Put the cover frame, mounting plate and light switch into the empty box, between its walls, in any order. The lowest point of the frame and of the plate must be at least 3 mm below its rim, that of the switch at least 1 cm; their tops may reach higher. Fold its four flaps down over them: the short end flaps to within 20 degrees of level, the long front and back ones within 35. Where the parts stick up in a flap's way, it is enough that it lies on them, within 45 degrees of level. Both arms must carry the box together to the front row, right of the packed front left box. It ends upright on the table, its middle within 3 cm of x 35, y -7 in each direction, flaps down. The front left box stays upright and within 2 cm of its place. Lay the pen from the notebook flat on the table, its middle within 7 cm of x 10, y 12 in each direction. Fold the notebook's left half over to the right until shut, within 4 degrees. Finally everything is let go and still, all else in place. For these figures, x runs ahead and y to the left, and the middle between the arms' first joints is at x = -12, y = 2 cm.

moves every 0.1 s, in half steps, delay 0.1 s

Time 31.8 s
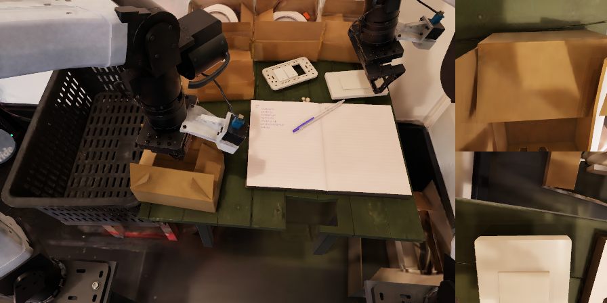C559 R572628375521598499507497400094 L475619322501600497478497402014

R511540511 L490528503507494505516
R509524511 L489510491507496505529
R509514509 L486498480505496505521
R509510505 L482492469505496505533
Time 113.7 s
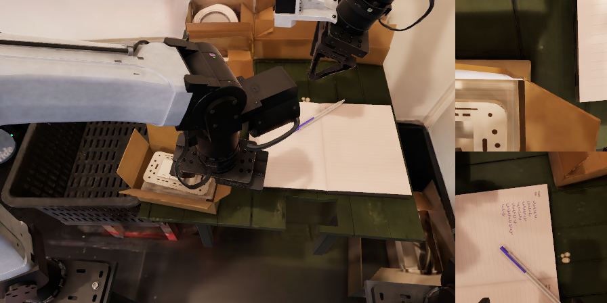C559 R534600355464593506520502598054 L492624314498599514598505479094

L431480515499502494500
L426484515499504494500
L420496510497506496500
L427504505494506499500
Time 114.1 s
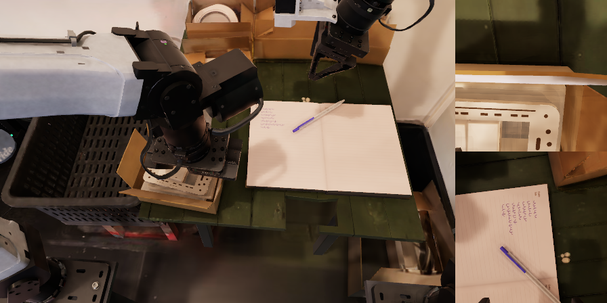C559 R534600355464593506520502598054 L481620317500599515598503481094

L445504503496508499500
L462504499496508498500
L472476494496508499500
L479446493496506498500
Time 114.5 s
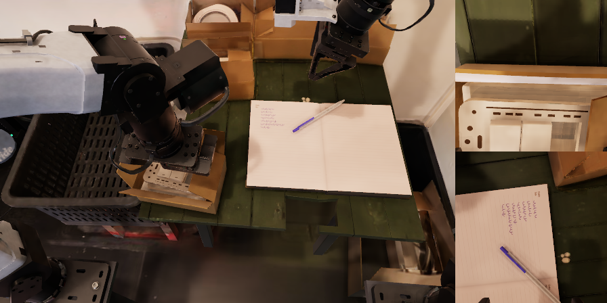C559 R534600355464593506520502598054 L473620319500599515598503480094

L489444493496506498500
L478434497497504496500
L462432495494502499500
L436454500494502501500
